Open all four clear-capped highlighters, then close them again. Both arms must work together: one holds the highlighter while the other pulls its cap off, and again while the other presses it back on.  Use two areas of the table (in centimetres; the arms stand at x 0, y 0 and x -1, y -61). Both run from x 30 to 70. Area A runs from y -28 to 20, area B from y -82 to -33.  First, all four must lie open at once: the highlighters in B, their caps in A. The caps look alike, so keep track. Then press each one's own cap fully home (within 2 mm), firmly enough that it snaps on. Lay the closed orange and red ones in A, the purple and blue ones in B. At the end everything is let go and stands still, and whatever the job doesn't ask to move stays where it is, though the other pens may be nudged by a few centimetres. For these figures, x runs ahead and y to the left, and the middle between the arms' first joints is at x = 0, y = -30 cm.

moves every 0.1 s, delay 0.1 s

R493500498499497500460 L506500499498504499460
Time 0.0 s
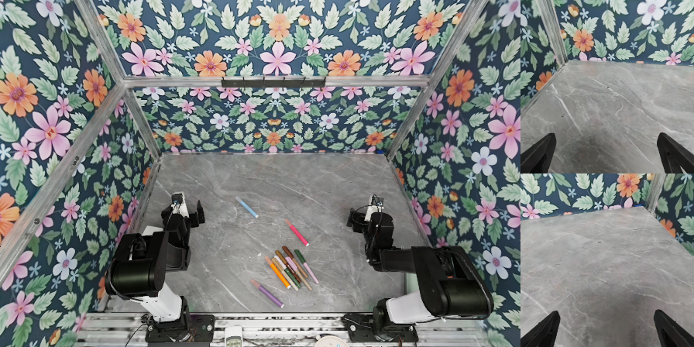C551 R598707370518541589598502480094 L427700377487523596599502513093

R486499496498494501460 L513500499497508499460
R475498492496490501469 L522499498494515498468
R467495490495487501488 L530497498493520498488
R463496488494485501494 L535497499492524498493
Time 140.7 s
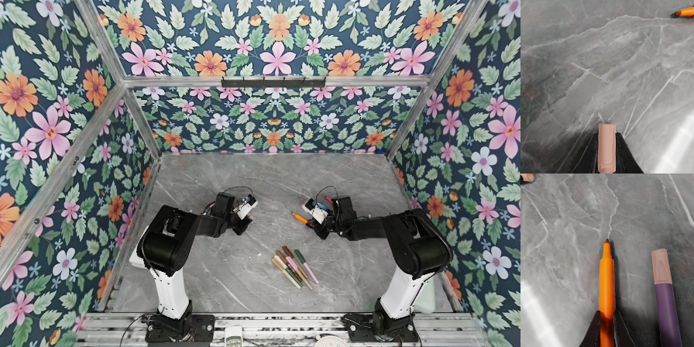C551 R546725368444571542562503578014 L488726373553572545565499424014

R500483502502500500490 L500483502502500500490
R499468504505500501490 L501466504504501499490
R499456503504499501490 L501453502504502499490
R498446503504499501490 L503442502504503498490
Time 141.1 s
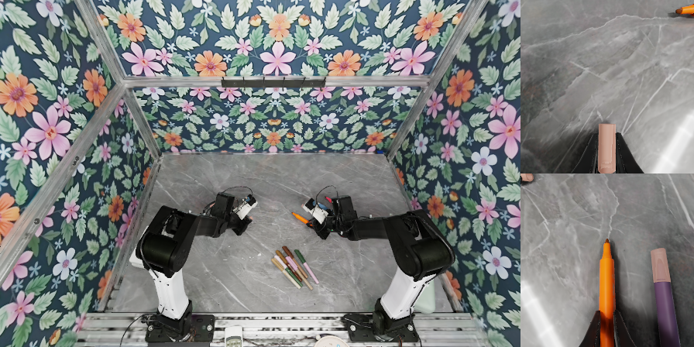C551 R546723368444571543562502578014 L487724372553572544565498424014

R492449499504493500490 L508444499501509496490
R488456494504487499490 L511454491496515495490
R483468487505481498490 L513469482492521494490
R480475483505476498490 L514477476489524493490
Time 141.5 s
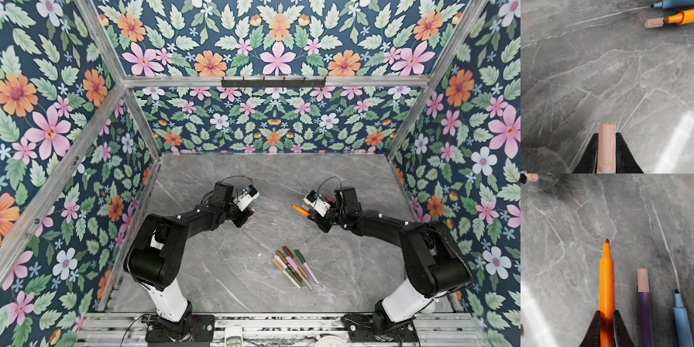C551 R545711368443570543559498581014 L490710373558570541559498420014

R478475483507474499490 L513478475489525493490
R477472485509473500490 L514478476490525492490
R476470486511473502490 L515482474489526492490
R475471485512472503490 L514485472488526492490
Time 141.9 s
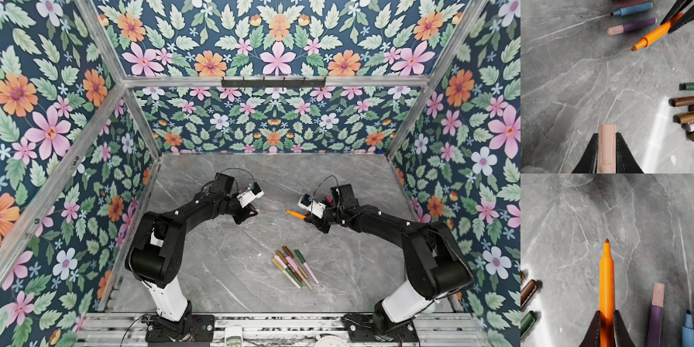C551 R540708364437571533540493591014 L495705368569569522540488409014

R475474484512472503490 L514486472488526493490
R474476484512472503490 L514487470487526494490
R477485486510476502490 L513495471489523496490
R481493488508481502490 L510501472491518498490
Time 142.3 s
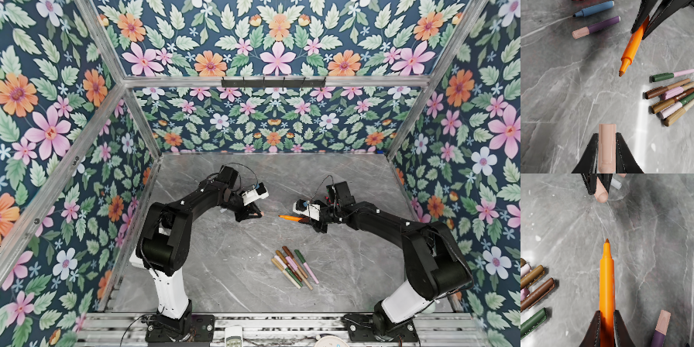C551 R534704360431568524517484597014 L499703365573568499519479404014

R485500490505486501490 L509505473492515499490
R488502492504489501490 L508503478494512499490
R490499494503491501490 L506497486496508497490
R492499496502494502490 L505496490497505497490
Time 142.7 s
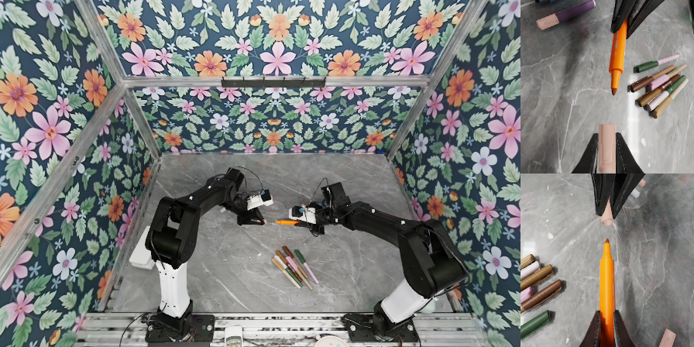C551 R530706358429568518505479598014 L501707359571570486507474404014

R493500497502495502490 L504496492498504497490
R493502497502496501490 L504499492497504498490
R494504496501496501490 L504502492497503499490
R495506496501497500490 L504503492498503499490
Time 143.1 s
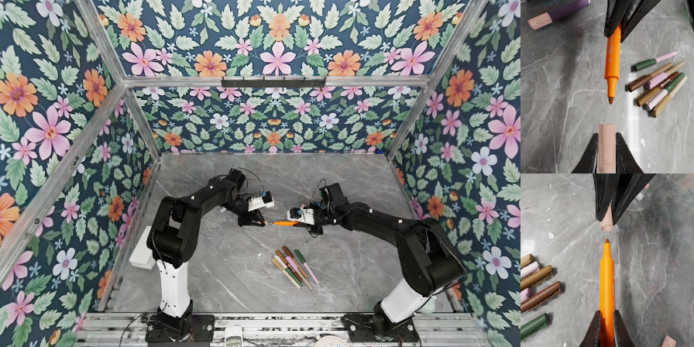C551 R529707358429568518503477597014 L502708358570570484504474404014

R497505496 L503501493498502499490
R498502497 L501500493498502499490
R499500498 L499500493497501499490
L499499493497501500490
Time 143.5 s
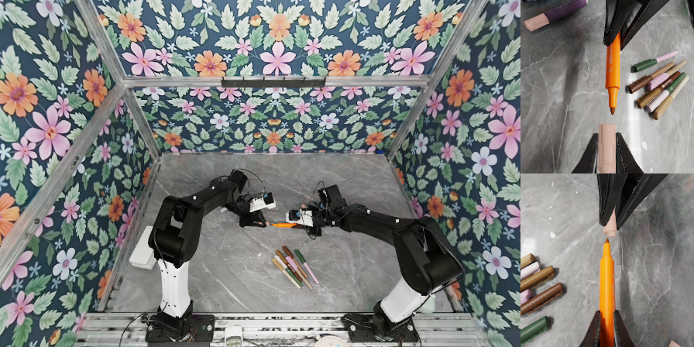C551 R528708357429568517501477597014 L503709358570570484503475403014

L499499493497501500490
R499500498 L499499493497501500490
R499500498 L499499493497501500490
R500500498 L499499493496501500490
R500500498 L498499493496501500490
R499500498 L498499493496501500490
R499500498 L499499493496501500490
R500500498 L499499493496501500490
R500500498 L498499493496501500490
R499500498 L498499493496501500490
R500500498 L498499493496501500490
R500500498 L498499493496501500490
R499500498 L498499493496501500490
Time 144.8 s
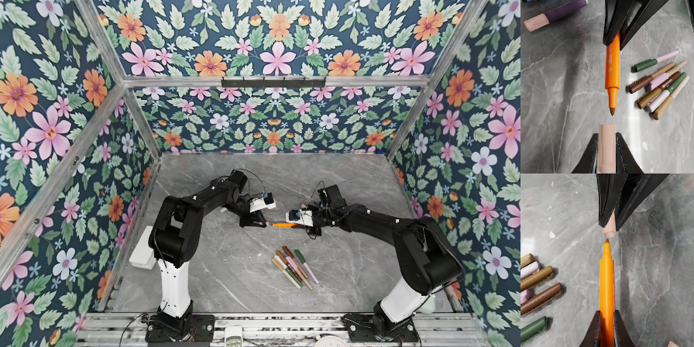C551 R528708357429568517501476597014 L503709358570570484503475403014

R499500498 L499498494497501499490
R499500498 L500498496
R499500498 L500498498
R500500498 L501497498
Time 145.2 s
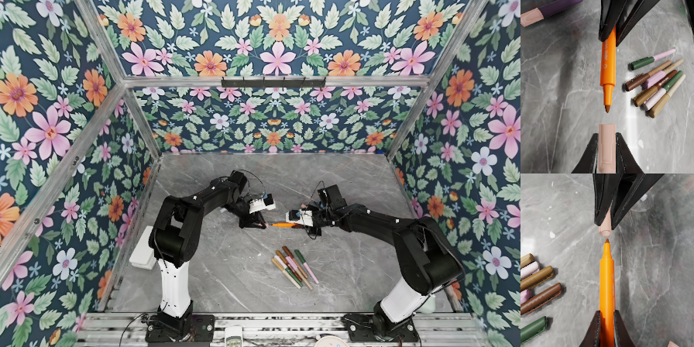C551 R528708357429568517501476597014 L503709356569570482502473404014

R500500498 L501497498
L501497498
L501497498
L501498498
R499500498 L502497499
R497501498 L503497499
R496501498 L505497499
R494500498 L506498499
R494500499 L508497500
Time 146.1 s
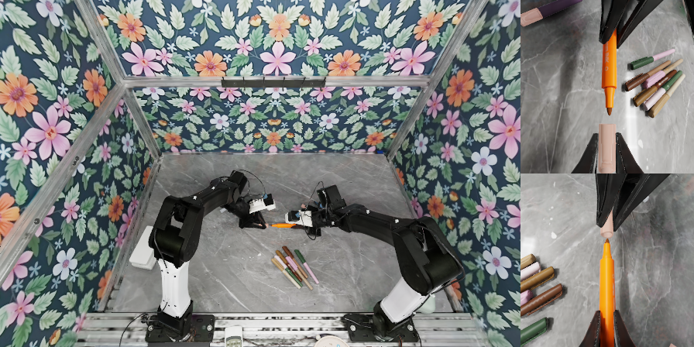C551 R527709357429568517500476597014 L503709356569570482502473404014

R493499500 L509497500
R492498500 L510498501
R492497501 L510498503
R492497502 L510498504
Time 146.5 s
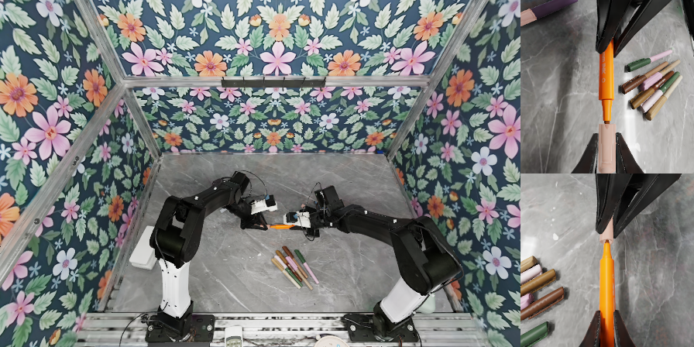C551 R526709356429569516499476597014 L504710355569570480501472404014

R492497503 L510497505
R487491503501499504490 L514493506502500496490
R483486502502497506490 L518489506504502493490
R479481501503495509490 L522485506505503490490
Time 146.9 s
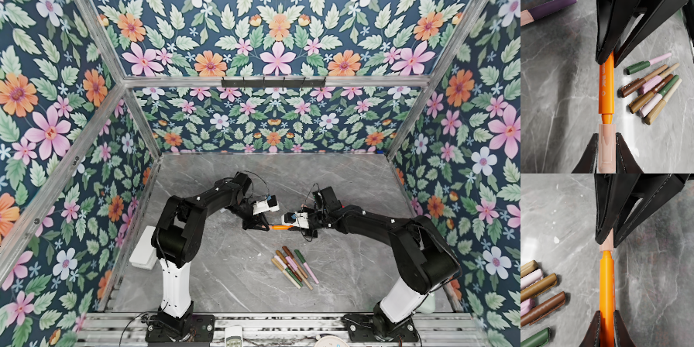C551 R524710355429568515499477597014 L506710354570569480501471404014

R476476500504493511490 L525481506506504488490
R471471498506490513490 L529476506507506485490
R466466497507488516490 L534472505508507483490
R461461495508486518490 L539468504509508480490
R456456492508484520490 L543464503510510477490
R457456492508484520490 L543464503510510477490
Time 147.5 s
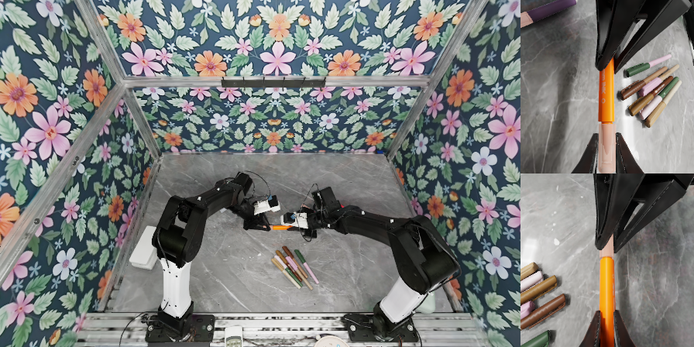C551 R523710355429568515499477597014 L507710354570569480501471404014

R458457492508484520490 L541464503509510478490
R458456493508484520490 L541464503509509478490
R458457492508484520490 L541464503509509478490
R466464495507487516490 L534470504508507482490
R473471499505491513490 L527477505507505486490
R481478501504494509490 L519482506505504490490
R487484503502497506490 L513487506504502493490
R488485503502497506490 L512488506504502493490
R493489503501498504490 L507491506504501496490
R497493504501500502490 L503494506503500498490
R501496505500501500490 L500497506502499500490
R502497505500502499490 L498498506
R505499505499503498490 L496499506501499501490
R507501506499504497490 L494501505501498503490
R509503506499504496490 L493502505501498504490
R511504505498505496490 L491503504500498505490
R513506505498505495490 L489505504500497506490
R514507505498506494490 L488505505500497506490
R514507505498506494490 L488505505500497506490
R513507505497506494490 L488505505500497506490
R513507505498505494490 L488505505500497506490
R513507505498505494490 L488505505500497506490
R513507505498505494490 L489505505500498506490
R513507505497506494490 L489505504500498505490
R514507505497506494490 L489505504500498505490
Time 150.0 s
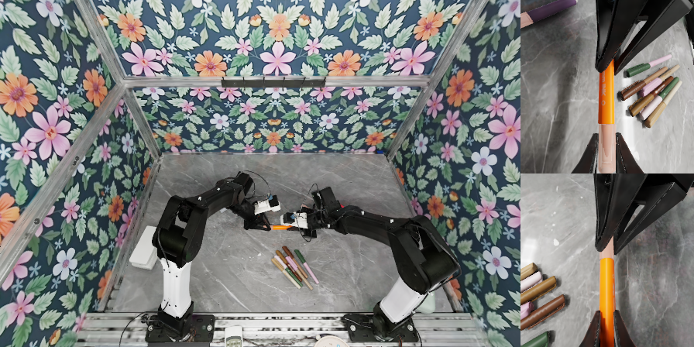C551 R523709355428568516499477597014 L507710354569569480501471404014

R514507505497506494490 L490505504500498505490
R514507504497505494490 L490505504500498505490
R514507505497505494529 L490505504500498505490
R514507505497506494529 L490505504500498505490
R513506505497505495522 L491505504500498504490
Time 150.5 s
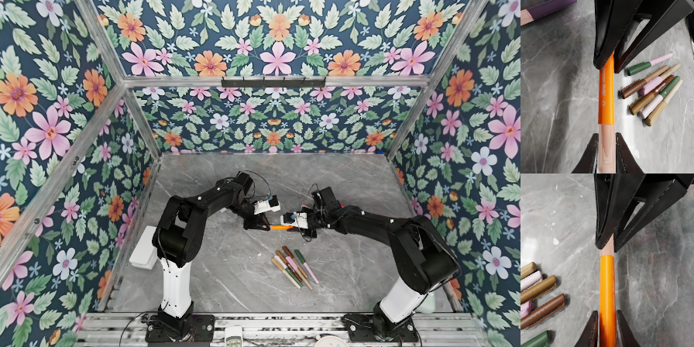C551 R524710355430569516500477597031 L505711355567571480503470405014

R507502504499503497500 L500500503
R504501504499502498500 L507497501502501497490
R504500504500502498500 L509495500502502496490
R510493504500501500500 L501493500503502494490
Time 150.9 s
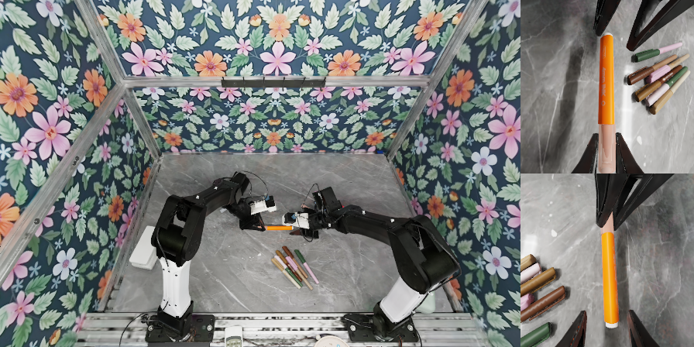C551 R526711355432571516501479598042 L502713355564575481508469405014

R516486504501500502500 L492492501503503492490
R528481508500502504500 L479491504505498491490
R534475511499504506500 L471490506507492490490
R537474515498509507500 L472487507509487489490
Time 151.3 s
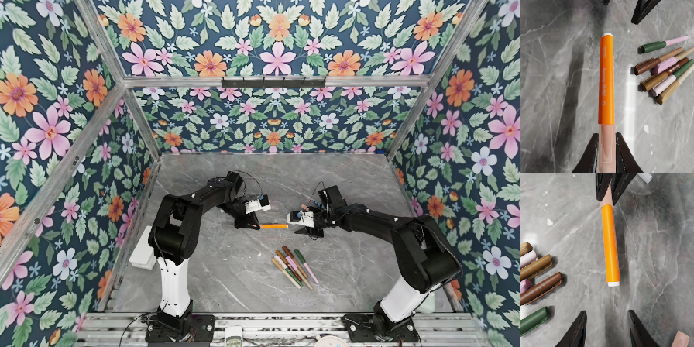C551 R533711358433572517504480598042 L495714357564575483510470405014

R536477517496512507500 L477479515514485489490
R521480513497508506500 L493476517514490489490
R521481515497510506500 L494478519513489491490
R524481520496513507500 L491482519512486492490
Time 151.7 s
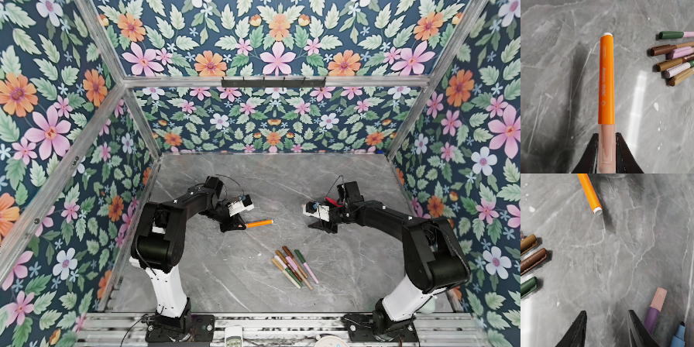C551 R545710362433571523517484597042 L483714359567574498525476406014

R519483517496512506500 L493484514510488493490
R524484521495515506500 L488483518512486494490
R526487522493516507500 L486483522513485495490
R520488518494513506500 L490484518512488496490
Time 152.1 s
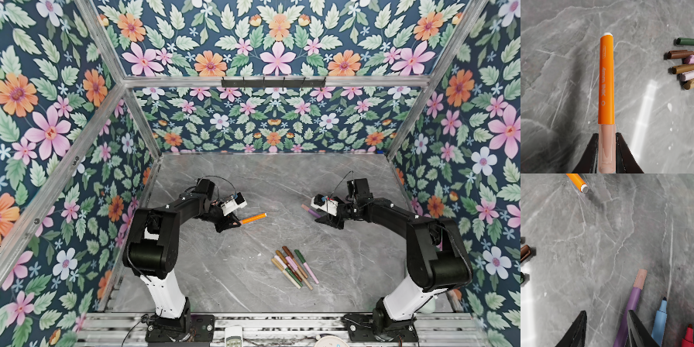C551 R552708367435570529530488595042 L477714362567573512538480410014

R525491521493515507500 L486486520512486497490
R527492521493516508500 L484486522514485498490
R520492517494513507500 L488487518512488498490
R525493520494515507500 L486492521513487499490
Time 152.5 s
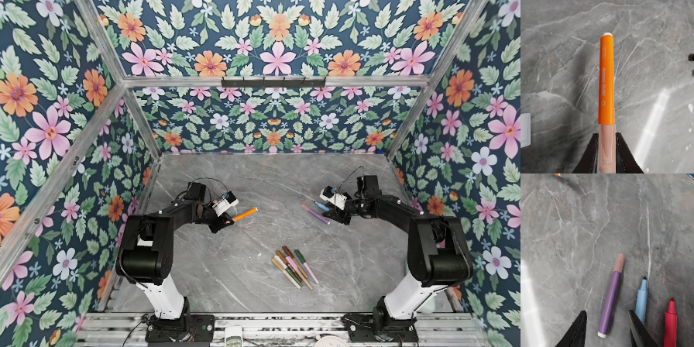C551 R561707373437569535544495589042 L470715365563574525552484416014

R524494522495515507500 L488495523514487500490
R520494521496513507500 L490496520513489500490
R517500518497511505500 L496498519513492500490
R510502516498509504500 L503498518513496499490
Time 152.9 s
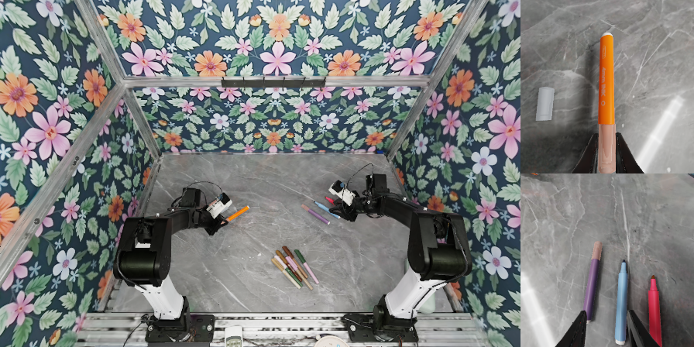C551 R569709377440570540557502582042 L464719367556575535563489423014

R508504516499507503500 L506502515511498499490
R508503515500507502500 L508505512509500499490
R508501514501506501500 L509504510508501499490
R507500512502505500500 L510501509508501498490
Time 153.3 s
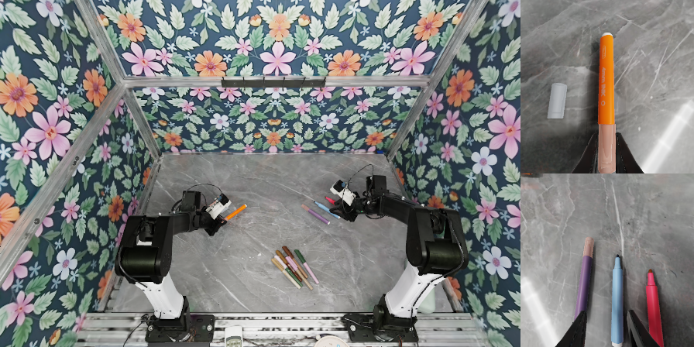C551 R570712379441570540561506579042 L462723370552575541566494426014

R505502510502504500500 L511499508508502498490
R504505508501503499500 L513499508507502497490
R503508506500503499500 L513500507506503497490
R503509504499503499500 L513502505505503498490
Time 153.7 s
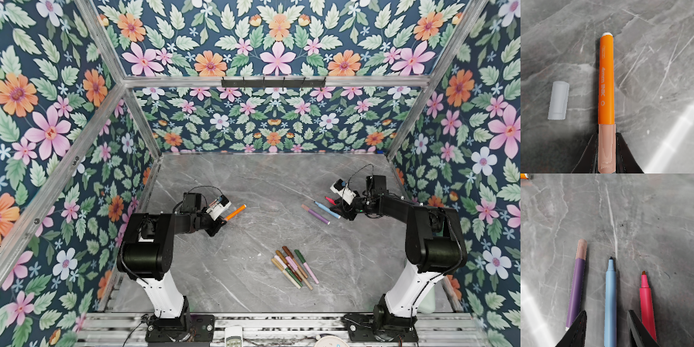C551 R571713381441569543562504578042 L462725371551574543567497426014

R503507503499503499500 L512501502505503498490
R503504502 L512501501504502498490
R502502502 L511500499503502498490
R502502501 L511500499502502498490
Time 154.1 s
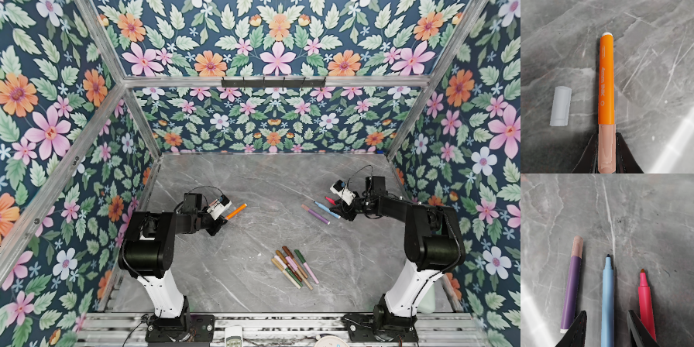C551 R571715381442569543563504578042 L462725372551573545567499426014

R502502501 L511500499502502498490
R502502501 L511500499502502498490
R501501501 L511500499502502498490
R502501501 L511500499502502498490
R502501501 L511500499502502498490
R501501501 L509500498502502498490
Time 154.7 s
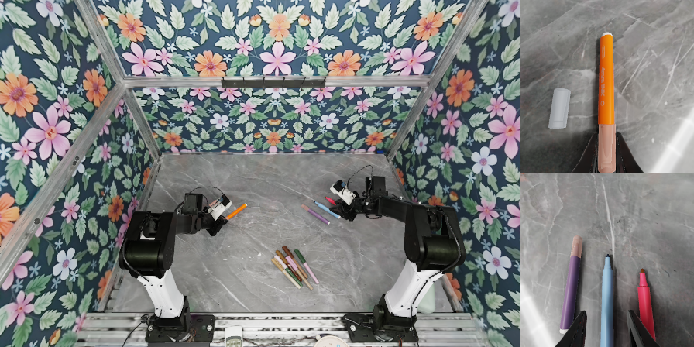C551 R571715381443569543563503578042 L463726372552573545566499425014

R501501501 L506499499
R501501501 L504499499
R502501501 L503498499
R501501501 L503498499
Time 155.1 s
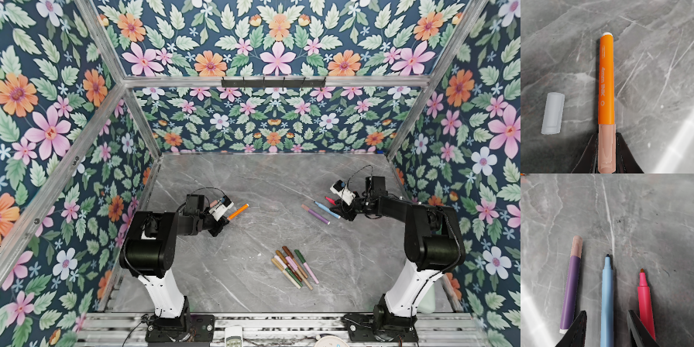C551 R571715381443570543563503578042 L465726372552572545566499425014

L503498499
L503498499
L503498499
L503498500
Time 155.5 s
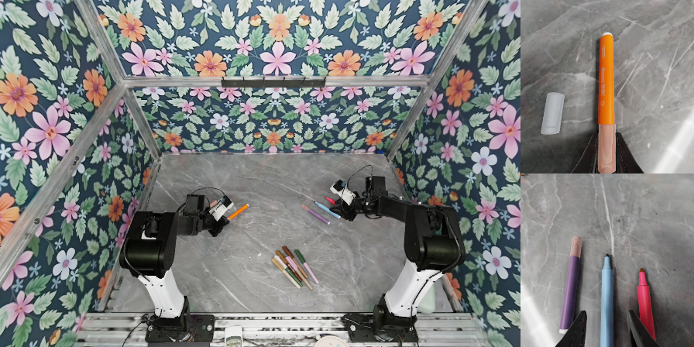C551 R572715382443570543563504577042 L465726372552572545566499425014

L502498500
L502498500
L502498500
L502498500
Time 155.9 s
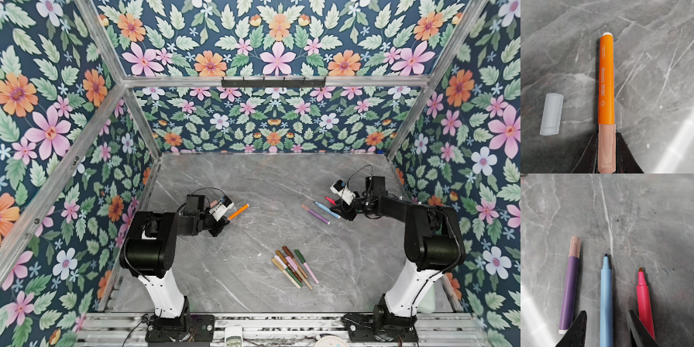C551 R572715382443570544564504577042 L465726372552572545566499425014

L502498500
L501498500
L501498500
L501498500
L501498500500501499529
L501498500500501499529
L501498500500501499523
L501498501
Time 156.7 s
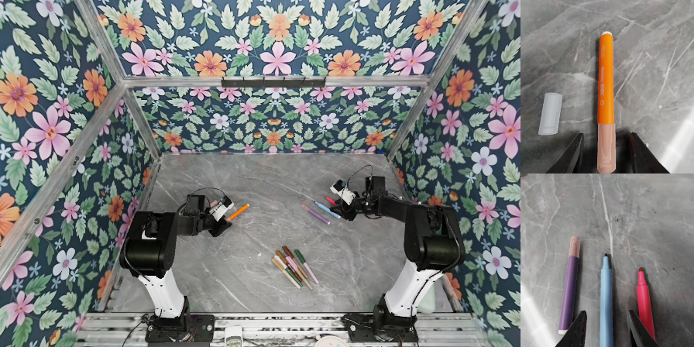C551 R572715382443570544564504577042 L465726372552572545566499425041

L501498501
L501498501
R500502500 L501483503503500499500
R500504500 L501468505505500499500
R500504500 L501467505505500499500
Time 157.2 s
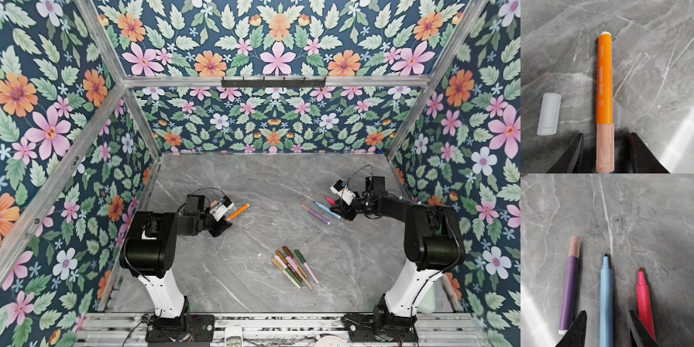C551 R572716382443570544564504577042 L465726371553572544566498425041

R500506500500499500500 L501457507505500499500
R499507501 L500453508504500499500
R499508501 L497453515502500498500
R499509501501499499500 L494455522
